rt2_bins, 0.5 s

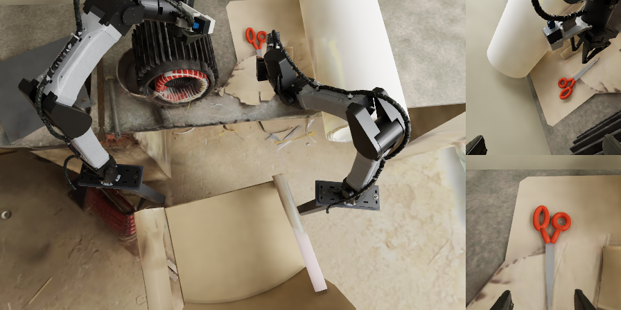R 420 -91 119, 83 26 -49, 27 -96 -5, 51. L 371 88 350, 40 -73 -55, -62 23 -75, 93. Camera -159 -24 947, 27 2 -96, 8 -100 0

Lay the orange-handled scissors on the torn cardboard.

0 128 128 128 128 128 127 113 128 129 128 128 128 128 1
